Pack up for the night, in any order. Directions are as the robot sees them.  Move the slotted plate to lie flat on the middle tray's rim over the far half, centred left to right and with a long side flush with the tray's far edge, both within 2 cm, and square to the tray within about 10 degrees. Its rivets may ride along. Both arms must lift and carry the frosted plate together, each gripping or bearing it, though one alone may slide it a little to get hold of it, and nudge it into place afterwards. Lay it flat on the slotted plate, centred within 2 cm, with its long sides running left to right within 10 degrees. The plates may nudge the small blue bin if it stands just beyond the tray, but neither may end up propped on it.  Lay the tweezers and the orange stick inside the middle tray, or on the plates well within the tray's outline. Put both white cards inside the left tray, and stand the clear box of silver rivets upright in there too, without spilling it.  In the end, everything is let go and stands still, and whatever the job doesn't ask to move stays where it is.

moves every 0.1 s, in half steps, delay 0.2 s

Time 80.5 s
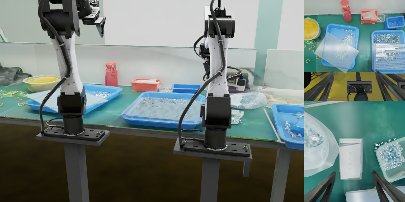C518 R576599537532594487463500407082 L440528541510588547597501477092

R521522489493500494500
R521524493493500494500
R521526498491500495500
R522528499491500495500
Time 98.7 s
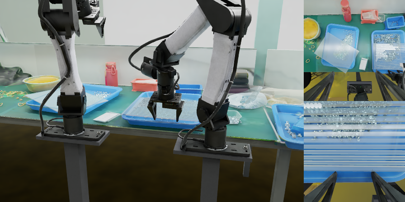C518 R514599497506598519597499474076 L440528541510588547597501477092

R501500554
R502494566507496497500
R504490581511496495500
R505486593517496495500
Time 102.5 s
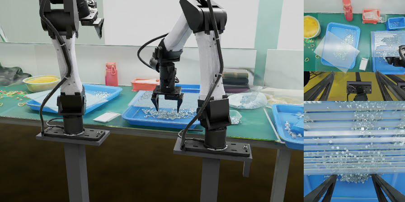C518 R518599526507598519598497479077 L436531542511588546598497482089

R472438481502500506500 L457540505501498471495
R470440476501500506500 L454542509502498469495
R472442475501500508500 L450544510502496469500
R461450480504506515500 L452548514501498467494
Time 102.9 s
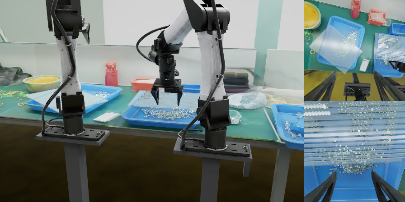C518 R517590525508598520597496477077 L424537542518587547598484492081

R453458481507510521500 L450548515501496467494
R447464479506514524500 L450546515504496468500
R436484477505516526500 L448546516504494468495
R423500483507518532500 L445546515504494468495
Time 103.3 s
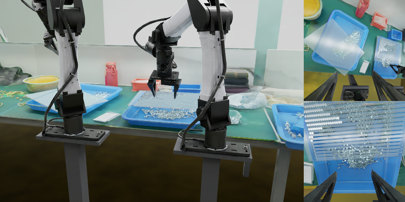C518 R512583526505597525596503472077 L414545543527584547595469500076

R423512478504518531500 L448544516504494470500
R431522471499518529495 L446544516506492469494
R438528466497520528495 L442542516506492469494
R443530468494518527494 L442540516507490471500
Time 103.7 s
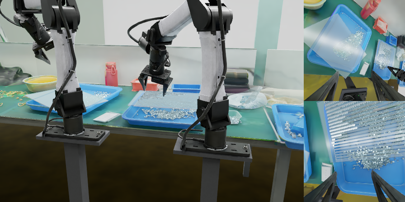C518 R501581530493593536591521464075 L404554545537580548589455508068

R445534467493518525494 L439538520507490471494
R444538470493518525494 L436530523510488472494
R445542469492518523500 L436526523511488474500
R450548469492518521495 L435530521509488475495
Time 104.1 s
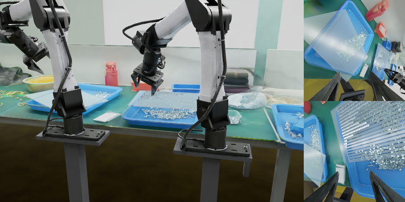C518 R491579532483587546582538458066 L393563546545574550579441516061

R451550473492518521500 L435532521508488473495
R454550474493518518500 L435532521508486473500
R455552476492518517500 L435538521508486473494
R455552476494520516500 L435538521508484473494
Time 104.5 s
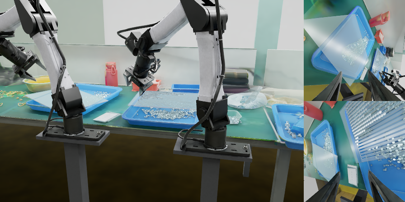C518 R481580535475581552571552453061 L383571549551568553568431522056

R457550477494518516500 L435536521508484473500
R457546481494518518495 L436540523507484471495
R456544484494518518495 L435544526507484471495
R457542486496518515495 L437546525508482473500
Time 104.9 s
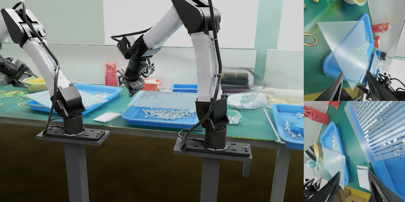C518 R472581538470574560556565448058 L371580552557559557554421528047

R450542489496518517494 L442552527506482473494
R443536494500520520494 L445554530505480472494
R442532497502518521500 L450552530503482472500
R448538496502518519500 L469540524503484477500
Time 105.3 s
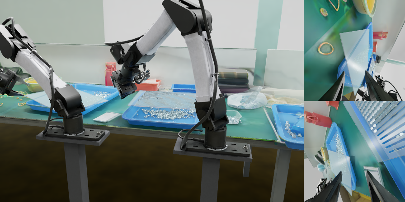C518 R463585540468568566542573446050 L363590556560552561542415532041

R455540495500516515500 L482524519504488485500
R460542493498512512500 L489510515504490489500
R466538491498508510500 L489508515506492493500
R468534487497506508500 L493512514504494494500
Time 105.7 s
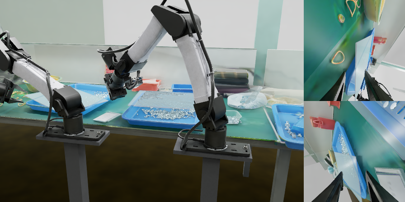C518 R457587543468562572530578446050 L361595557561548563534412534041

R478530483495502504500 L494512511504494494500
R479530481496500502495 L494508511504496494500
R480530483496498500495 L496504511504496494500
R478532483495496498500 L495506509505496496500
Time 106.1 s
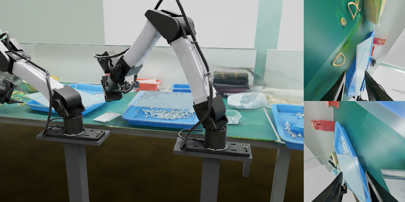C518 R454589545469559575523581446047 L360596558560547564533412534041

R478534483495496498500 L497504508503496497500
R476534484496496500500 L499504507503496497500
R478532479493494499500 L501504506
R483530475492494497500 L502504504
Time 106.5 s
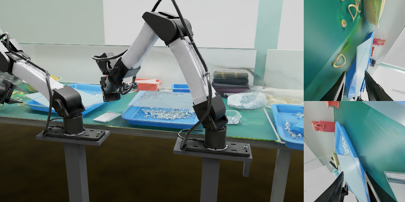C518 R452590547470557576521582446045 L360596559560546566532411534041

R486526473492494497500 L503506501
R487526471494492496500 L502506499
R487530471494492496500 L502504499
R489530470493492494500 L503504497
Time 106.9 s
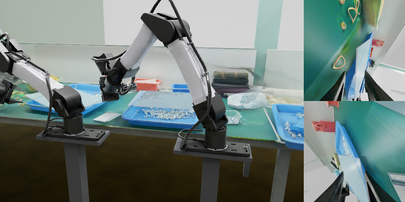C518 R452590547470557576520582446045 L360596559559545566531411533041

R493530475493494494500 L504504498
R499524483494496496500 L504504498
R503520488495498498500
R504516489
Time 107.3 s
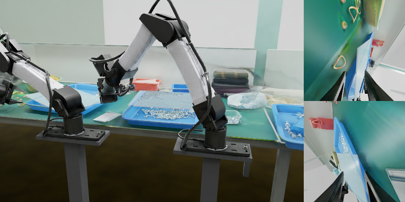C518 R450592545469558575522581446045 L360596559560545566530411534041

R503514492
R500508496
R499504498
hold
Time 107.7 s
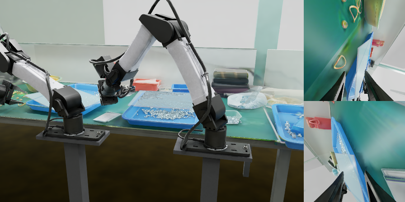C518 R450593544469559574522580445045 L360596559560545566530411534041

hold
hold
R496506502 L503494501
R493512505499502498500 L509490505
R488516514 L514486512
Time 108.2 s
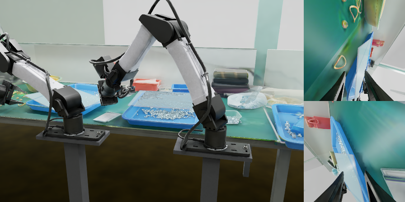C518 R450595544469560573523580444045 L360597559560545566530411534041

R482508523 L519478518
R478490531504502505500 L523470527
R482478534507502506500 L520460533504500505500
R487474530507502506500 L515458524504498505500
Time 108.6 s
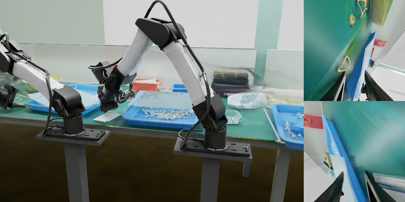C518 R450600544470563572525578442045 L363600560560545566528411535041

R491476524505502507500 L511460521
R492474521505502507500 L509462520
R492474521505502507500 L509464522504500505500
R492474521505500507500 L510464519504500505500
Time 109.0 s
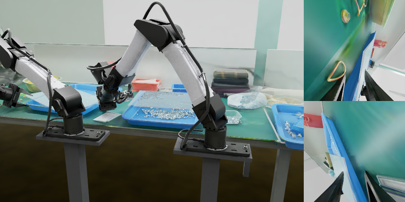C518 R449600545470563572525578443045 L365600563560545566528411536041

R492474521507500506500 L509466520504502505500
R494478518504502505500 L504470520504502505500
R500484515 L502472519505502507500
R503490512 L498470516505500507500
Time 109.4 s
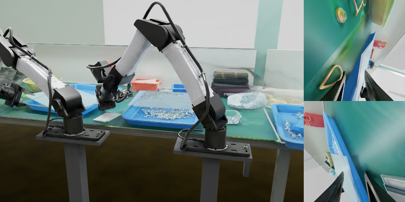C518 R447598546468561573523580444045 L367600565560545566527411536041

R504498505 L497470514505500507500
L498470512504500505500
L499472509505502507500
L499470509505502507500
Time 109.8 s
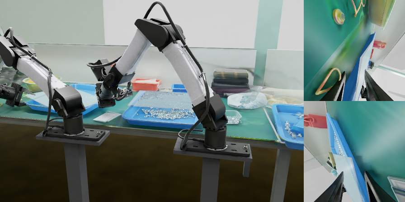C518 R447597547469560573522580444045 L367600565560545566527411536041

L499472509505502507500
L497474508505502507500
L497482503
L496492502
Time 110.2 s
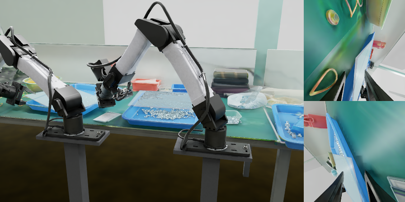C518 R447597547469560573522580444045 L367598566560545566529411534041

L496496502
L496496502
L496496502
L496496502
L496498502
hold
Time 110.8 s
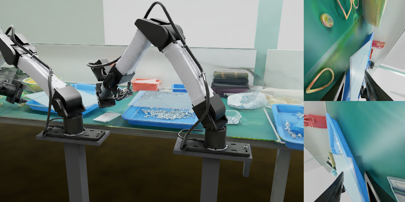C518 R447597547469560573522580444045 L367597567559545567530411534041

hold
hold
hold
hold
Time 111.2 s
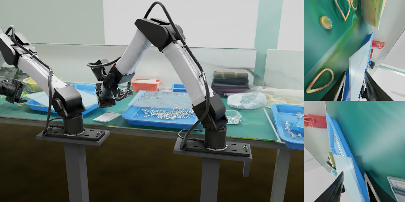C518 R447597547469560574522580444045 L366597567559545567531411533041

R503510503502498499500
R508520508
R504520515 L500500500499498498495
R505526517 L500500500499498498495
R503518518 L502500499499500498494
R497510519 L501500497497500499494
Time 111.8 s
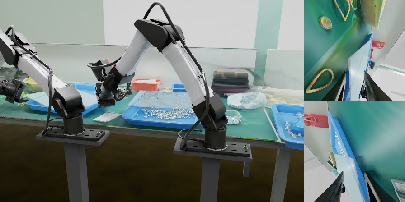C518 R447598549469559574523581445045 L366597567559545567531411533036

R496510517 L499502498497500499494
R497516514 L500502500500500500494
R502514510 L500502500500500500494
R503506507 L500502500497500499494
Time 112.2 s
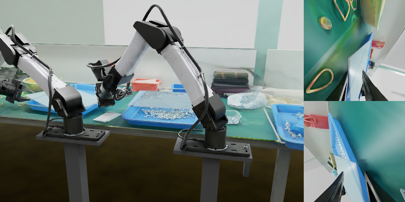C518 R446598552469559575523581446045 L366597567559545567531411533027

R502504504 L501502497497500499494
R502504504 L499502498499500498494
R501504502496496502495 L500502500499498498494
R501504502496496502495 L500500500499498498494
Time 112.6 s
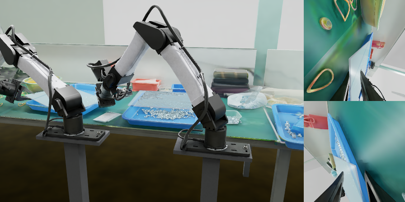C518 R447598552470559575523581446045 L366597567559546567531411533019

R501504502496496502494 L502502499499498498494
R501504502497498503494 L502500499499500498494
R501502502499498503494 L504500498499500498495
R500502500498498501494 L500502500500500500495
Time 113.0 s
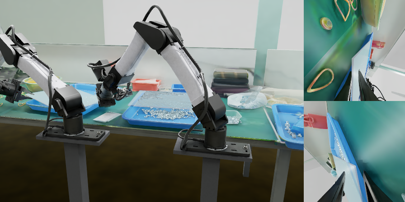C518 R447599553469560574524580445035 L366597567559546567531411533012

R499502498498500501494 L500502500500500500495
R500502500500500500494 L502502499500500500507
R502500499500500500494 L501504497
R502502499500500500494 L503504497
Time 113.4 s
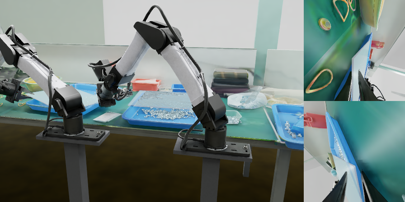C518 R447599553468560573524580445028 L366596567559545567530411533012

R502502499500500500494 L503504497
R501504497499500498494 L503504497
R503504497499500498494 L503504497
R503504497499500498495 L503504497
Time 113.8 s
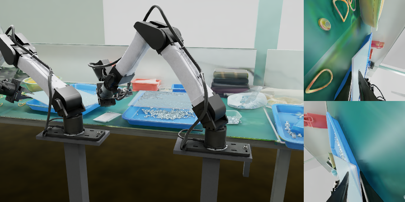C518 R447598553468560574523580445022 L366596567559545567530410533012

R501504497499500498495 L501504497
R501504497498500501507 L501504497
R501504497 L501504497
R501504497 L501504497
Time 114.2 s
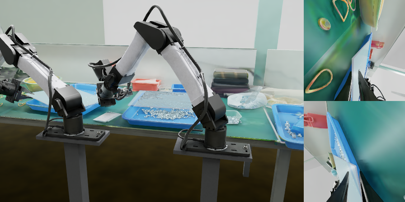C518 R447598553468560574523580445022 L366596567559544567530410532012

R501504497 L501504497
R501504497 L499504498
R501504497 L500504500
R501504497
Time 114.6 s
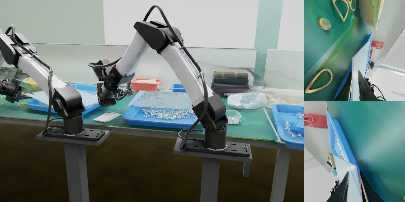C518 R447598553468560574524580445022 L366596567559544568530410532012

R501504497
R501504497
R501504497
R501502497
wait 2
R508494499503500503490 L503496497498498496490
R515486500506498508490 L507490495499496494490
R527468508513494516490 L516470491500492485490
R537448515518492521481 L523458488501486478490
R539434529524490525483 L528450488503482471490
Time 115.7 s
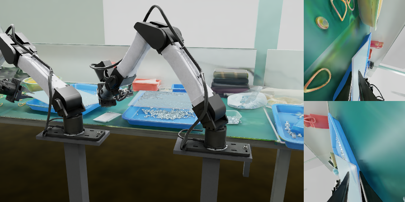C518 R449597553462553576518585450017 L368593567559541569527409531010

R536422539529488527486 L528450488504478468492
R531418548530486529489 L527456486504478470494
R530412550530486524492 L527452486505476472495
R517396545524482516494 L527434486505478481500
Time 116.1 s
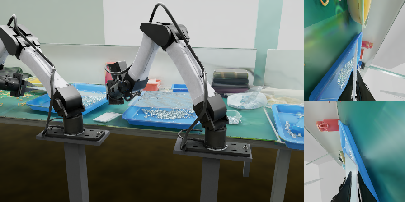C518 R455592558453539579505591459008 L374586566558531576511405530005

R506382539520480507495 L528416488505478487500
R522388532520480502500 L540414492509482492496
R543392529525482502500 L552416495511486491496
R553412523524486501496 L556428498511492491496
